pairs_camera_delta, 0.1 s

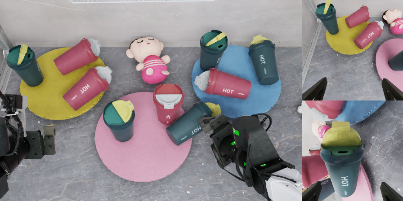R 163 93 825, -39 -25 88, 42 81 42, 92. L -285 69 713, 3 -34 94, 100 0 -3, 93. Camera 866, -2 -51 -86

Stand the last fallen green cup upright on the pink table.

R: position x=-7 y=-16 z=-6 rotation rx=+3.0 ry=-1.6 rz=-1.0 grip=+1 | L: position x=+0 y=+0 z=+0 rotation rx=-0.1 ry=+0.0 rz=+0.0
